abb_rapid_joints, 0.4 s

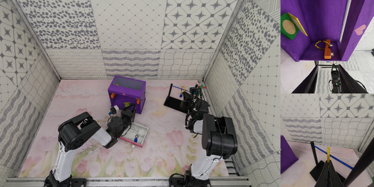R joints -11 100 35 61 -21 -3, 459 -334 171, 98 17 -9, 17 -98 1, 4. L joints -46 123 45 77 -17 -89, 388 -24 119, 88 -48 -3, 3 -1 100, 49. Camera -117 -56 884, 63 -1 -78, -1 -100 1
T_ROB_R: MoveAbsJ [-10.7,100.5,35.3,60.6,-21.3,-2.6], vmax, fine, tool0;
T_ROB_R: g_MoveTo 4.0;
T_ROB_L: MoveAbsJ [-46.1,122.8,45.1,76.6,-17.3,-89.3], vmax, fine, tool0;
T_ROB_L: g_MoveTo 49.1;

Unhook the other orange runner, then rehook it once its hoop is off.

T_ROB_R: MoveAbsJ [1.4,102.8,35.7,63.3,4.1,0.9], vmax, fine, tool0;
T_ROB_R: g_MoveTo 0.0;
T_ROB_L: g_MoveTo 50.4;
